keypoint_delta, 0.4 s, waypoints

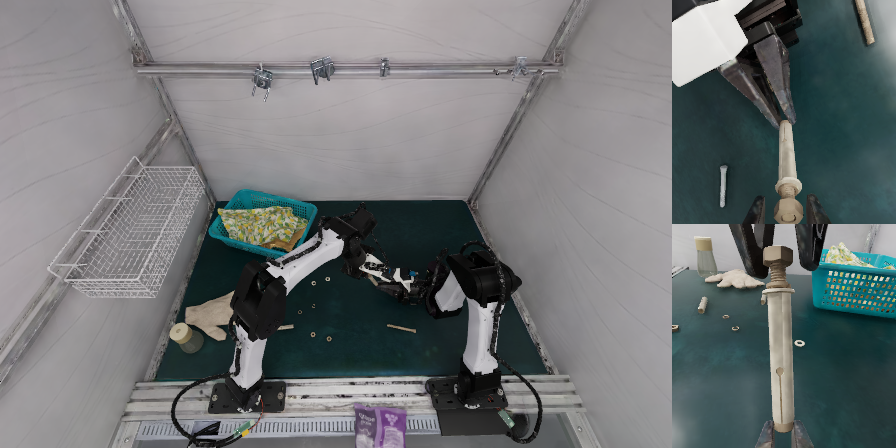R 151 824 433, -99 10 14, 13 -7 99, 10. L 101 739 431, 41 91 4, -50 26 -83, 23. Camera 882, 0 76 65, 100 -1 0

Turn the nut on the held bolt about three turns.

R500501501500499508497500488 L498500499538483500464517499
